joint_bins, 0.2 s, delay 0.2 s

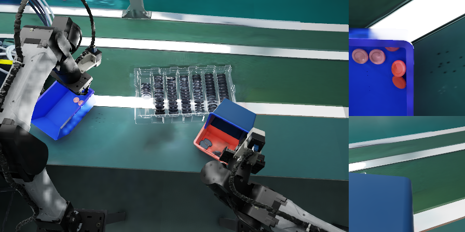R joints 60 63 33 -15 75 44, 254 -199 200, 93 -33 -18, -34 -94 -1, 2. L joints -2 116 112 -83 -5 29, 395 308 155, 4 9 -99, -51 -85 -10, 38. Camera 55 -9 803, 38 2 -93, 5 -100 0

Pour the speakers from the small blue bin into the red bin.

123 127 133 114 113 130 0 128 128 128 128 128 128 107
